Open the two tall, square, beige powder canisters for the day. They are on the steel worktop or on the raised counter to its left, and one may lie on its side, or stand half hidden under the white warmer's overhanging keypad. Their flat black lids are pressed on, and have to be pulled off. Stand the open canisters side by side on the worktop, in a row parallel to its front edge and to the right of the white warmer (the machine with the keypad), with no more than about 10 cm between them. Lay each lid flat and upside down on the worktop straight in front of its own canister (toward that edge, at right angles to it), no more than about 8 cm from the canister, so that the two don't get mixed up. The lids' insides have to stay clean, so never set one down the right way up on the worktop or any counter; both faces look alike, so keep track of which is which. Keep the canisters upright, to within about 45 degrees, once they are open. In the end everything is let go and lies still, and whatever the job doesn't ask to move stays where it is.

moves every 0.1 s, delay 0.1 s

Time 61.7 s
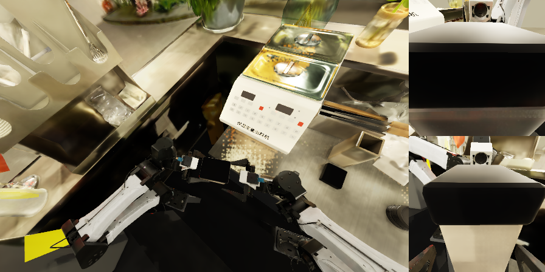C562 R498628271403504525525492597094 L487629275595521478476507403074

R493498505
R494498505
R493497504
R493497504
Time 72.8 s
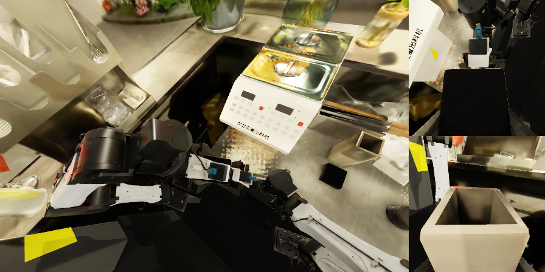C562 R494629273404504527526491596070 L491596269559580505477523405070

R520505511499517498490 L504500501504503496490
R527503514500522498490 L507498502508507492490
R531501518502526499490 L509493503512509487490
R535502520502528498490 L512488503516512482490
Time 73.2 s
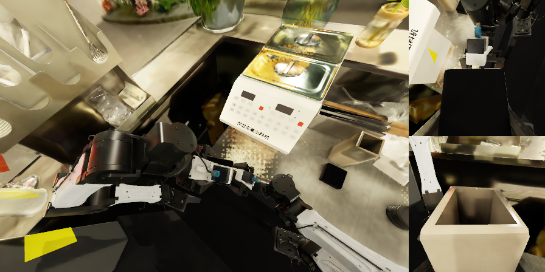C562 R500634275409510541541494591070 L493599269560580505474526407070

R537503521502529498490 L516486504519513479490
R538502521502529498490 L520484504520514478490
R539500520502530498490 L522483504521515478490
R541499519502530498490 L523481503522515477490
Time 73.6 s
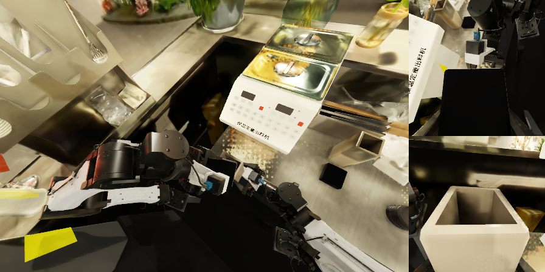C562 R511640280427516566566492575070 L496601270573568508467545417070

R541498517503530498490 L522481502522515476490
R543497516503530499490 L521479501522514476490
R543497513503530499490 L520477500522514475490
R543495510502530499490 L520476499522514475490
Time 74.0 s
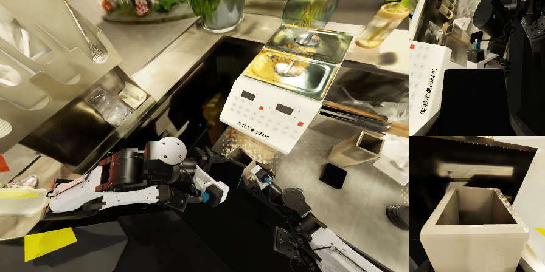C562 R522643284446520582582489556070 L501602270583555507464562430070

R543493507503530500490 L519477498522514475490
R545491505503530500490 L517476497523513475490
R548491503503530500490 L516475497523513474490
R551491500502531501490 L514475497523512474490
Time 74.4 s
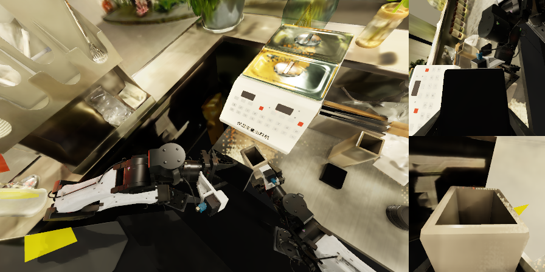C562 R536645285474522594594485529070 L507603268593537502468581451070

R552490497502531501490 L513474496523512473490
R554490495502531501490 L511474495523511474490
R555491493502530501490 L509473494522511474490
R544493494501524501490 L505472495518508478490
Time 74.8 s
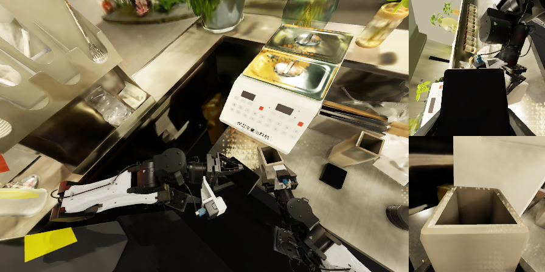C562 R548642284497520598599484506070 L511604266597523496477592468070

R545494494501523502490 L503473495517508479490
R548494494502523502490 L502476494517508479490
R544493495502521502490 L501481496516506481490
R546490496504522502490 L501484495516506482490
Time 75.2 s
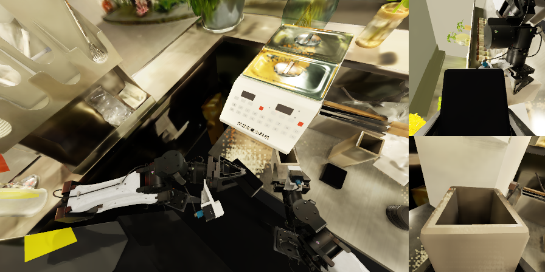C562 R560641282517520597598486486070 L513602264599508489490598484070

R546490498504521502490 L502483494516506482490
R545490499504520502490 L501485495515506483490
R544491506505519503490 L500487495516506483490
R541491514506517503490 L499487494517506482490
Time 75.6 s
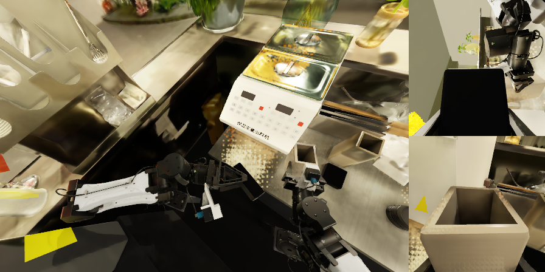C562 R574640282536519592593487466070 L514602262598498482501600497070

R535490519507513504490 L498487494516505482490
R530486526510510504490 L497488493516506481490
R527478532513507504490 L496488493518506480490
R520468532516505504490 L496488494515505483490
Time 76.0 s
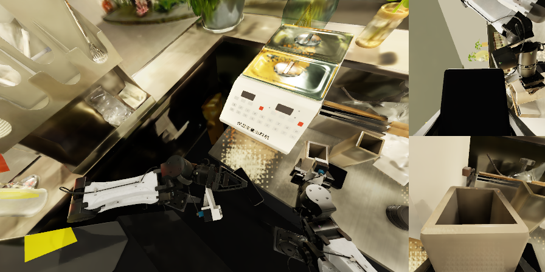C562 R588648287551525582586484452070 L515603259595487472516598511070

R521465535518504503490 L494487493516505482490
R522465538518504502490 L493487492516505481490
R521469535517503502490 L494490494515504484490
R523474535515504501490 L494493494514503485490
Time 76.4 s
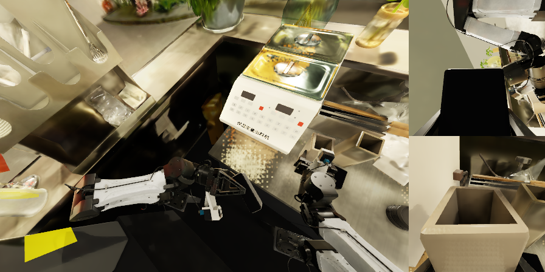C562 R596648296555523580583489446070 L515603255590480462530593523070

R524476536516503500490 L493491495513503485490
R523476536515503500490 L493493496511502487490
R525478537515503499490 L494495498510502488490
R526479537516503498490 L494494498509501489490
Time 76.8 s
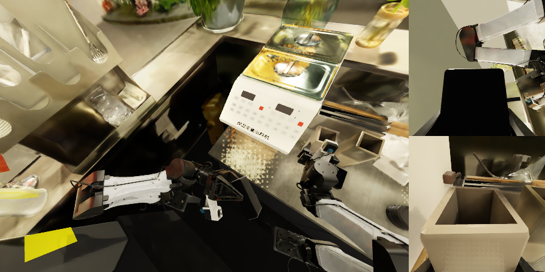C562 R602651303558522579582491443070 L514603253586475456540587530070

R524479535516503498490 L496495500508500491490
R523484532515502497490 L496495501506500493490
R519484528515502497490 L497496502504499494490
R516483525514501497490 L499498503503499496490
